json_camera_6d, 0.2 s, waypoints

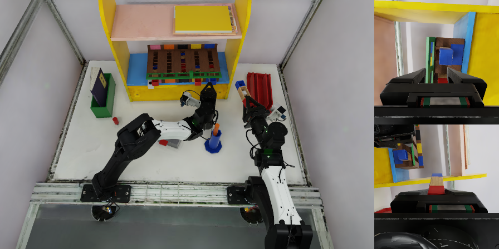R 228 -89 838, -28 -87 40, 10 -44 -89, 24. L 97 -160 964, 14 -88 46, 4 47 88, 35. Camera 969, 1 -49 -87
{"right": {"position": [0.228, -0.089, 0.838], "rotation": [-0.954, 0.210, -0.216, 0.105, -0.441, -0.892], "gripper": 0.024}, "left": {"position": [0.097, -0.160, 0.964], "rotation": [0.990, 0.107, -0.097, 0.036, 0.466, 0.884], "gripper": 0.035}}

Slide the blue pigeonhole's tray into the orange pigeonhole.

{"right": {"position": [0.235, -0.083, 0.828], "rotation": [-0.954, 0.232, -0.191, 0.070, -0.445, -0.893], "gripper": 0.019}, "left": {"position": [0.101, -0.160, 0.976], "rotation": [0.989, 0.134, -0.067, -0.006, 0.480, 0.877], "gripper": 0.036}}
